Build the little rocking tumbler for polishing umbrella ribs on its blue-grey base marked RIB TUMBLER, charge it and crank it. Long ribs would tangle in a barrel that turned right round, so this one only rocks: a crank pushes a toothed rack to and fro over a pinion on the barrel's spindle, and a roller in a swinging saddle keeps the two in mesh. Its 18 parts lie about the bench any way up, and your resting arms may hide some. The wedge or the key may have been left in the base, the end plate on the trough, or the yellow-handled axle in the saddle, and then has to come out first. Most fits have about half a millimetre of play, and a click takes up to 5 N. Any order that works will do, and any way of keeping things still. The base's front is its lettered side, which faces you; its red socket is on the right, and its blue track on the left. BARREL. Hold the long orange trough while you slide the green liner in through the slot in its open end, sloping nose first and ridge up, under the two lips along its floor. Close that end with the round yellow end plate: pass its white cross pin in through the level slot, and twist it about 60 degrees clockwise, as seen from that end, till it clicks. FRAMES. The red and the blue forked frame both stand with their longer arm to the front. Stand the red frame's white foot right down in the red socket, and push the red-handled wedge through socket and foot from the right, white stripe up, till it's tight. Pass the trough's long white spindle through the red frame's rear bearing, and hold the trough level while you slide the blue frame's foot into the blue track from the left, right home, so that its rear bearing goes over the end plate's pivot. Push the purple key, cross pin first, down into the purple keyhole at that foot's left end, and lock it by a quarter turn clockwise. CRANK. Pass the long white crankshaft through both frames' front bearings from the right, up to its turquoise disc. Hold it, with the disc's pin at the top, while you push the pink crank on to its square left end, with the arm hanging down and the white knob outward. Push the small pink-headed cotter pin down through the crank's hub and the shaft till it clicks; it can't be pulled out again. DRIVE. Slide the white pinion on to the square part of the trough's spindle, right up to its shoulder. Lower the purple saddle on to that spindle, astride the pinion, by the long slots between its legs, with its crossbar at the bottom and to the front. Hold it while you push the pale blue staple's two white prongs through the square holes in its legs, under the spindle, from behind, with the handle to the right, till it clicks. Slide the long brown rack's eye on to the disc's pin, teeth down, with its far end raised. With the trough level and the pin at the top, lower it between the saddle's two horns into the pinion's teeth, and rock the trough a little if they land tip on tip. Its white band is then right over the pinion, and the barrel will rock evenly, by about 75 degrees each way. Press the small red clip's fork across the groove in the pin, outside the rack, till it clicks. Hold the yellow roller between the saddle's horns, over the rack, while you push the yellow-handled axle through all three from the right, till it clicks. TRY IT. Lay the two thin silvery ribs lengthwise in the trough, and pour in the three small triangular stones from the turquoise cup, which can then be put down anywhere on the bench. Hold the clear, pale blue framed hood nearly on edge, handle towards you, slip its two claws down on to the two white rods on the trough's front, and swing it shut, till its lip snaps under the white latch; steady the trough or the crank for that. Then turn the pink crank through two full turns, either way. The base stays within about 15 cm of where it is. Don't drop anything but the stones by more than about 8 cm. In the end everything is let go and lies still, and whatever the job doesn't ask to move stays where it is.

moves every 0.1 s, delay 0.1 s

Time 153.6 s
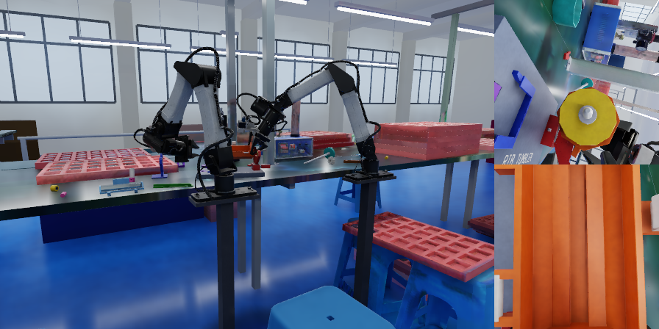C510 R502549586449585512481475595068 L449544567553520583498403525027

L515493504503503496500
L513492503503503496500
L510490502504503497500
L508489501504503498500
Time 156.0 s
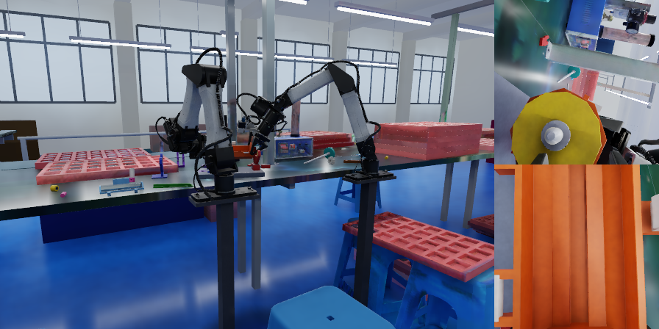C510 R502549587449585512481475595068 L462540577560512579495402519037

L496516510496495501500
L497516509496495501500
L498515509497496502500
L496515507497496502500
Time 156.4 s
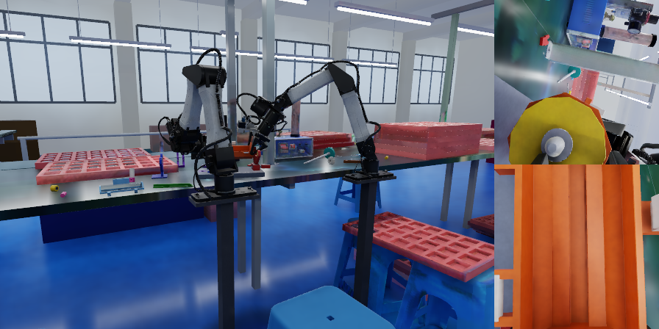C510 R502549587449585512481475595068 L463541578560513579494402520037

L494514507497495502500
L494513506497495502500
L494513506497495502500
L493513506497495502500
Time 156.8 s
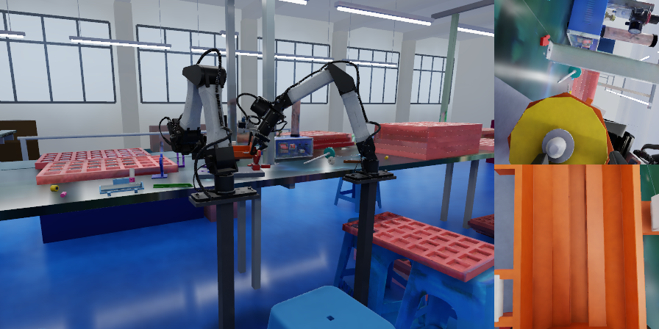C510 R502549587449585512482475595068 L463542579560513579494402520037

L493513505497496502500
L494511505498496502500
L495507503499497502500
L496502502
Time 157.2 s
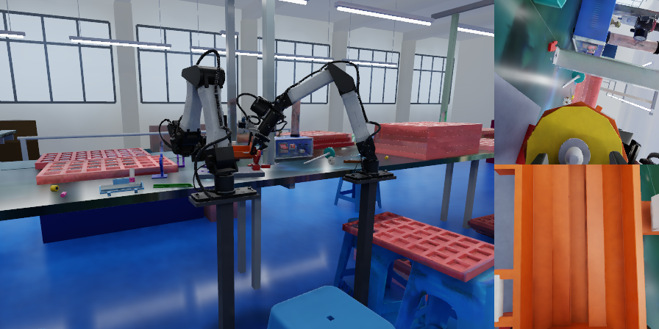C510 R502549587449585512482475595068 L462545580558516580495403523037

hold
hold
L500499500501501500462
L500499500501501500462
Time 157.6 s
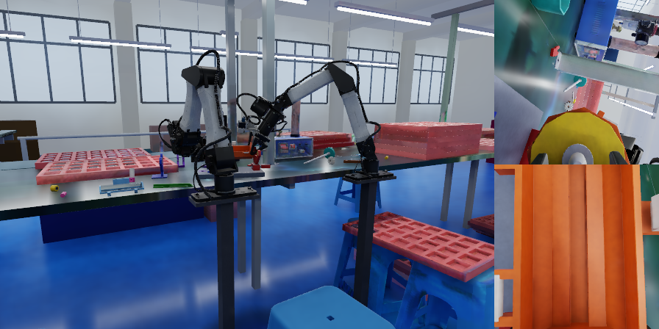C510 R502549587449585512482475595068 L462545580557516581495403523016

L500499500501501500484
L500499500501501500492
L500499500501501500492
L500499500501501500492
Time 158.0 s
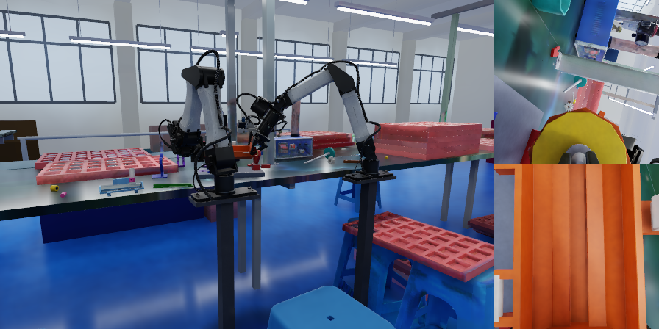C510 R502549587449585512482475595068 L462545580557516581495403523009

hold
hold
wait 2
L501501499492500499492
L501503498484500498492
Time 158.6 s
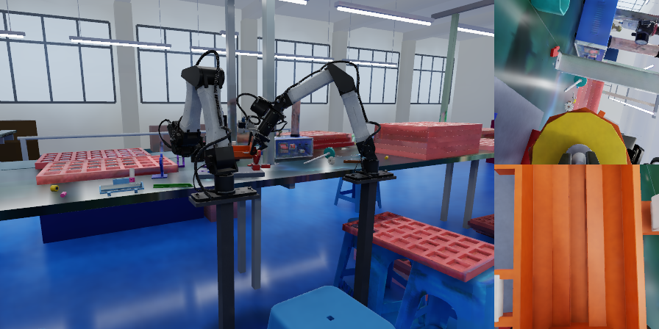C510 R502549587449585512482475595068 L462545580557516580496403523009

L502504496476499496492
L503505494471498496492
L504505492469497496492
L504504491468497496492
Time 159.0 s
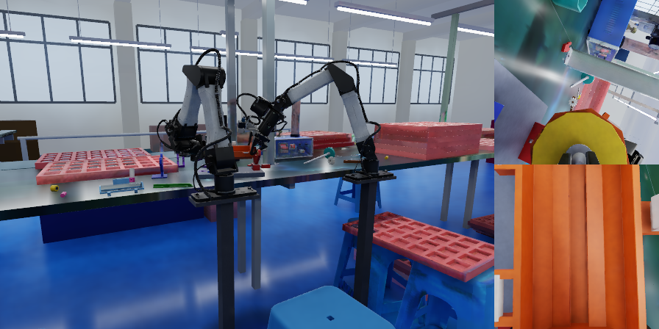C510 R502549587449585513483475595068 L462546581560528575492409540009

L504503490468497497492
L504502490469498497492
L504501490469498497492
L504501490470498496492
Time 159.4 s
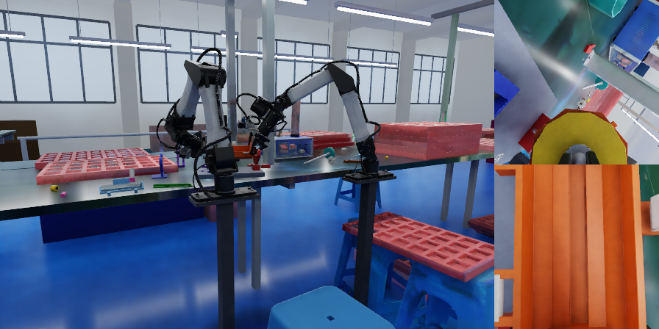C510 R502549587449585513482475595068 L462546580560545567489422562009

L504501491470499496492
L504500491471499496492
L504500491471499496492
L504499491471499496492
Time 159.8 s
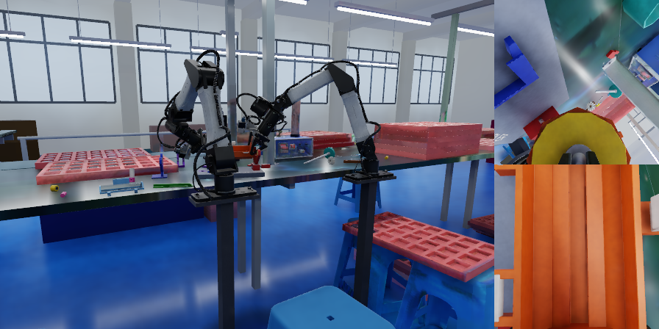C510 R502549587449585513482475595068 L462545580562557554487440579009

L504499491471498496492
L504498491471498496492
L503498493475498497492
L502497496480499498492
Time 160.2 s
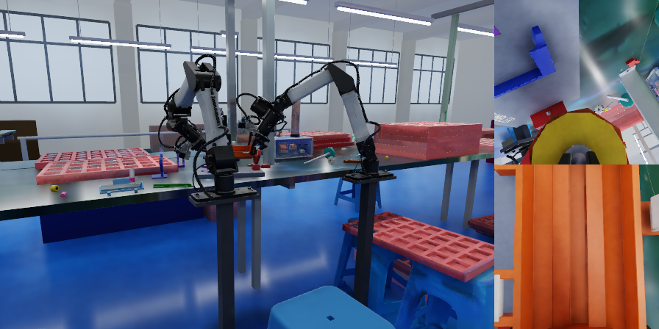C510 R502549587449585513482475595068 L462545580564566540486459590009

L501497498484499498492
L501496500487498499492
L501497499490498499492
L501496499493498500492
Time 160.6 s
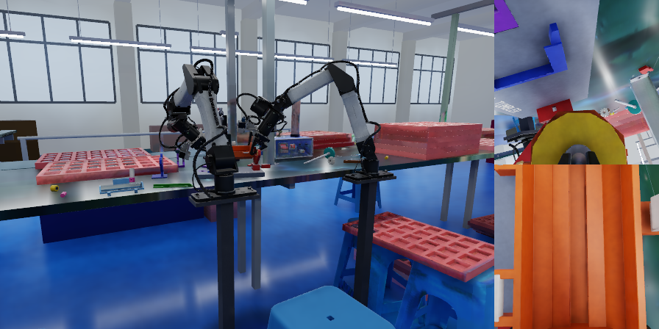C510 R502549587449585513482475595068 L461545580565569533486468594009

L501496500495498500492
L501496500496498500492
L501497500496498500492
L501497500496498500492
